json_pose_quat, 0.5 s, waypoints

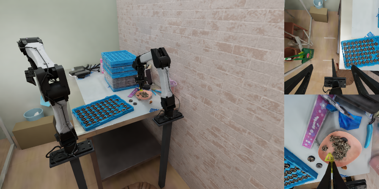R 358 -287 84, 3 0 -100, -33 -94 -1, 5. L 275 355 313, 47 0 -88, 2 -100 1, 95. Camera -662 256 652, 77 -42 -48, -48 -88 0
{"right": {"position": [0.358, -0.287, 0.084], "rotation": [0.004, -0.986, 0.168, -0.013], "gripper": 0.005}, "left": {"position": [0.275, 0.355, 0.313], "rotation": [0.003, 0.970, 0.013, 0.242], "gripper": 0.095}}

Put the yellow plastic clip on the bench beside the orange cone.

{"right": {"position": [0.349, -0.292, 0.082], "rotation": [-0.001, -0.986, 0.169, 0.007], "gripper": 0.000}}
